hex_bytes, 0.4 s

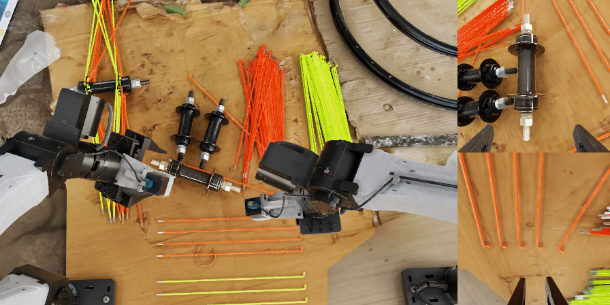R 144 748 139, 4 100 -1, -6 2 100, 21. L -138 725 208, 60 79 10, -31 35 -89, 77. Camera 802, 0 95 32, 100 0 0

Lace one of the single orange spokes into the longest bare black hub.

89C7F991E7FB7FD810CFB81B80996A81E80F8493EE
